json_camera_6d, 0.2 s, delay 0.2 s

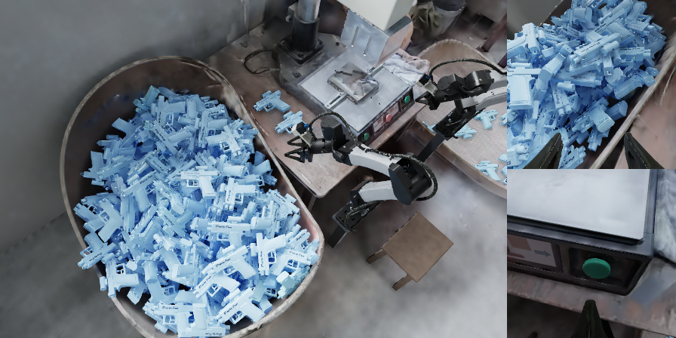R 723 -302 1552, -54 2 84, 57 -73 37, 0. L 135 -77 1342, -91 6 40, 23 -74 63, 62. Camera 1319, 0 -46 -89
{"right": {"position": [0.723, -0.302, 1.552], "rotation": [-0.626, -0.679, -0.383, 0.567, -0.734, 0.374], "gripper": 0.000}, "left": {"position": [0.135, -0.077, 1.342], "rotation": [-0.340, -0.665, -0.665, 0.227, -0.744, 0.628], "gripper": 0.062}}

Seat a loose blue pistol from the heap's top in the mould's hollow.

{"right": {"position": [0.723, -0.302, 1.552], "rotation": [-0.626, -0.679, -0.383, 0.567, -0.734, 0.374], "gripper": 0.000}, "left": {"position": [0.093, -0.029, 1.309], "rotation": [-0.286, -0.673, -0.682, 0.061, -0.723, 0.688], "gripper": 0.062}}
